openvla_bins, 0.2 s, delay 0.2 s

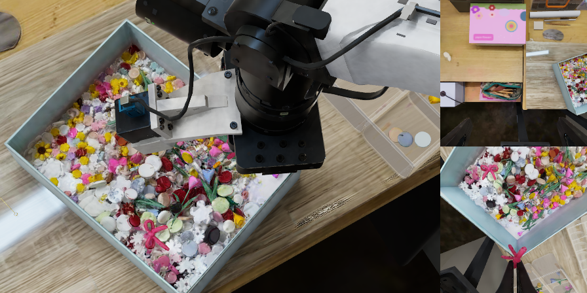R 35 -1 770, -5 37 93, -9 -93 36, 6. L -282 86 532, -24 -9 97, 86 -49 16, 95. Camera 844, 0 -31 -95

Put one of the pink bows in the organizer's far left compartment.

141 118 132 128 144 152 6 128 128 128 128 128 128 255
